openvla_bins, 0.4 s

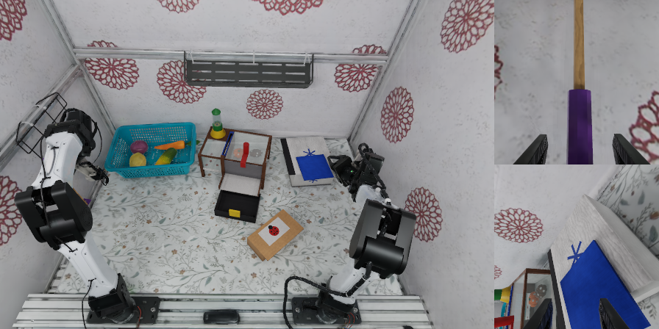R 323 -7 946, -28 -39 88, 54 69 48, 40. L -616 20 807, -79 44 43, 8 77 -64, 56. Camera 881, 2 -64 -77

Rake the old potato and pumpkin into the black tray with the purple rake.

144 172 132 137 75 178 110 128 128 128 128 128 128 155
